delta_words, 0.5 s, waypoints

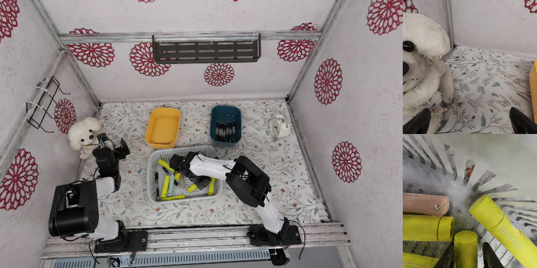R 15 928 361, 24 95 17, 61 -1 -79, 32. L -402 821 493, -31 30 90, 94 -1 33, 92. Camera 951, 1 83 55, 100 -1 0

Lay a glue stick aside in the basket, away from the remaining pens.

R right 3 up 23 near 6 tipnear 2 ccw 3 tipright 1 close 2 L right 0 tipaway 0
